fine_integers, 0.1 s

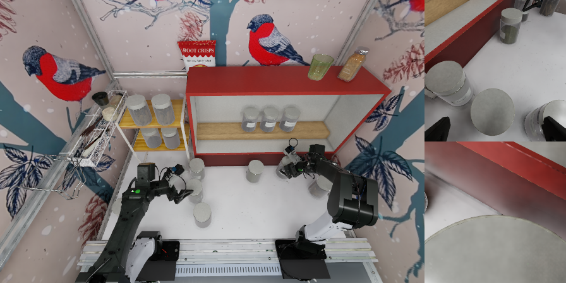R 372 -338 80, 51 31 -80, 52 -85 0, 80. L 226 179 193, 43 -74 -51, -86 -51 1, 92. Camera -123 66 883, 65 0 -76, -1 -100 0
37163,-33846,8018,-27253,-7644,-9043,7983,22629,17851,19311,20576,-11683,11596,9180

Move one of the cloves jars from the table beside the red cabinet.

37246,-33498,6822,-27011,-7733,-8900,7348,22630,17851,19325,20569,-11688,11606,9180
